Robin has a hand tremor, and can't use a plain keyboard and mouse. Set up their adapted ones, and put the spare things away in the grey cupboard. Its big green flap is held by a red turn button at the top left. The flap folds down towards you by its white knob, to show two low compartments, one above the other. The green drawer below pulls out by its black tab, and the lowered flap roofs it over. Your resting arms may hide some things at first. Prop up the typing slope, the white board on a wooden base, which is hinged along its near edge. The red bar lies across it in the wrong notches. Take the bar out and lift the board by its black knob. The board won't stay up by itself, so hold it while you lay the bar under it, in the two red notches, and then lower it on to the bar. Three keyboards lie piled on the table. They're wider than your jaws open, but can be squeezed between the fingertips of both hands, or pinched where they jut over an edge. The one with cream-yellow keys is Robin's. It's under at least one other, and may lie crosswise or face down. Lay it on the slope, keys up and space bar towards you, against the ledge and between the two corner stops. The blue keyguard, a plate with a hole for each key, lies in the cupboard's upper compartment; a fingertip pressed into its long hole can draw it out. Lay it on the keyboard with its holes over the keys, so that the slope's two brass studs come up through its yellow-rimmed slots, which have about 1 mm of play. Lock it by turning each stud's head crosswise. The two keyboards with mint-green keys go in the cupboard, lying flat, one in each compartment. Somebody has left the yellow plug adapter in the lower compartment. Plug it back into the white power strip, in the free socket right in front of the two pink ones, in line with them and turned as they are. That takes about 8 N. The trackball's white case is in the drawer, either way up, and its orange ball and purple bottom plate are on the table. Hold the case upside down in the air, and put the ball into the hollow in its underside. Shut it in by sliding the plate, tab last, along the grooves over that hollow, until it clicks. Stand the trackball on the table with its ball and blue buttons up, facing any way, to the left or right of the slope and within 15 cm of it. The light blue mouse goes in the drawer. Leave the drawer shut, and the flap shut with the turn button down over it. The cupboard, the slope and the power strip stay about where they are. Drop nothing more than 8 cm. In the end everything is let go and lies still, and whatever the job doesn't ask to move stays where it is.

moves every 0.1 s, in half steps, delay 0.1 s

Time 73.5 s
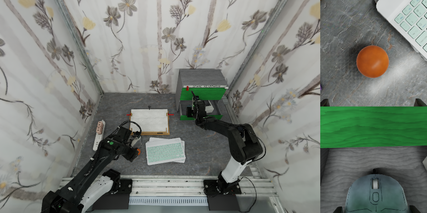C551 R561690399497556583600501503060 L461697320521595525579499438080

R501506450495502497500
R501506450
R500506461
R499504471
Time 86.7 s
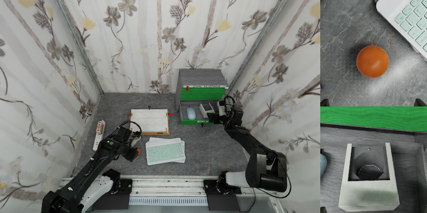C551 R595679383484552584598500519091 L461697320521595525579499438080

R493484498
R494486500
R496490501
R498494501
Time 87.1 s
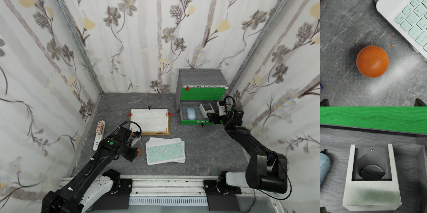C551 R594678382482551584598500521091 L461697320521595525579499438080

R501496502
R501496502
R501496502
hold
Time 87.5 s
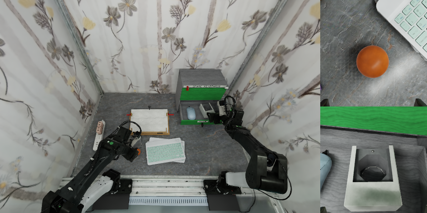C551 R594677382482551584598500521091 L461697320521595525579499438080

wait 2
R493512514 L506522507
R487526528 L512546515
R487536538 L516564521
R488542540 L519564524
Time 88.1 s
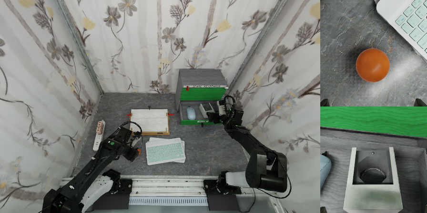C551 R593678384481551584598500522091 L462700320521595524578498438080

R495532535 L517548526506498498500
R500520531504504499500 L516534529510498497500
R501516527504506501500 L513526527510498497500
R500518523504504501500 L510528522506498498500
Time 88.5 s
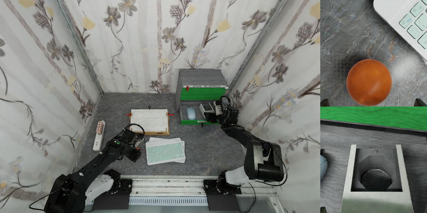C551 R592684388481552583597500523091 L464709322522595523578497438080

R499520519 L506526515
R498522517 L505524511
R498524515 L504520509
R497528513 L504522509
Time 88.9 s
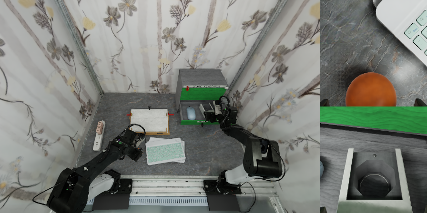C551 R592685390481550584597499523091 L465712325522594524578497438080

R497528513 L502524508
R499526511 L501520504
R500522506 L499514502
R499520504 L499508502
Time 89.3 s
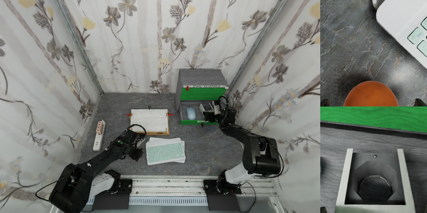C551 R592686391481550584597499523091 L466715326523594524578497438080

R499518504498506501460 L498508501502498501495
R501520502496506501460 L498508499501498504495
R501522502496506501460 L497508497501498504494
R500522500496504501460 L497506497501498502494
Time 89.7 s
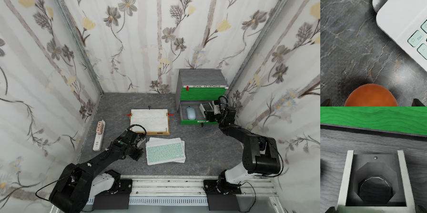C551 R592686392481549585598499522074 L466715326523594525578498437075

R499520498494502502460 L496506499499498502494
R498520494494502502490 L498504499500498500494
R500520492492500500490 L498500501500500500494
R500520492492500500490 L500498500500500500494
